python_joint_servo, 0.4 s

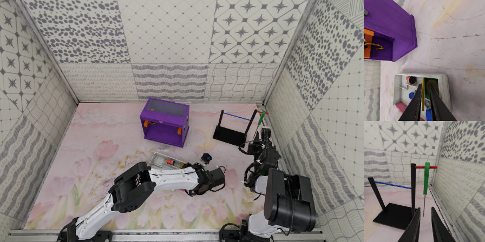R joints -16 86 18 65 -3 -6, 377 -407 178, 97 -23 -5, -23 -97 11, 21. L joints -69 140 107 -55 -52 -29, 288 -83 41, 73 26 -63, -33 -67 -66, 16. Camera -117 -56 884, 63 -1 -78, -1 -100 1
right.servo_j([-0.280, 1.496, 0.314, 1.142, -0.057, -0.111])
right.gripper.move(0.021)
left.servo_j([-1.210, 2.447, 1.871, -0.967, -0.915, -0.512])
left.gripper.move(0.016)

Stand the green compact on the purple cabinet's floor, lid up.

right.servo_j([-0.287, 1.502, 0.293, 1.115, -0.048, -0.109])
right.gripper.move(0.022)
left.servo_j([-1.210, 2.434, 1.866, -0.963, -0.912, -0.509])
